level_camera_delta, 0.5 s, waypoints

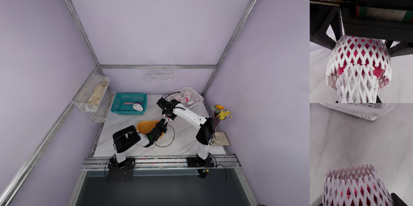R 138 713 466, 21 89 40, 77 10 -63, 70. L 98 747 417, 55 7 83, 83 1 -55, 29. Camera 891, 0 77 64, 100 0 0

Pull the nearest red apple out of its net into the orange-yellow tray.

R529490548499499500489 L501500499500501499493
